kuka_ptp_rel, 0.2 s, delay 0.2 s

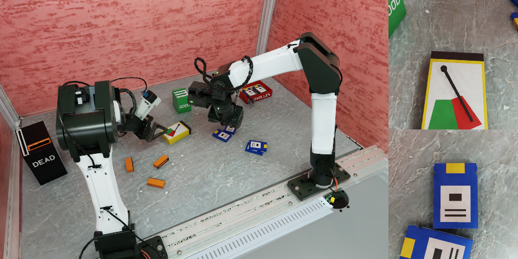R joints 45 105 75 -61 31 92, 293 -140 85, 35 -39 -85, -73 -68 1, 67. L joints -12 105 59 -7 48 45, 376 94 91, 23 -81 -54, -96 -27 0, 84. Camera -322 261 701, 68 -30 -67, -41 -91 -1

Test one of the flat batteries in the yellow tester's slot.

R: PTP_REL {A1 -3.01, A2 0.62, A3 -2.66, A4 5.31, A5 -0.09, A6 -3.08}
R: GRIP(60.7)
L: PTP_REL {A1 -0.93, A2 3.54, A3 -1.17, A4 5.17, A5 -0.17, A6 -0.54}
L: GRIP(84.0)
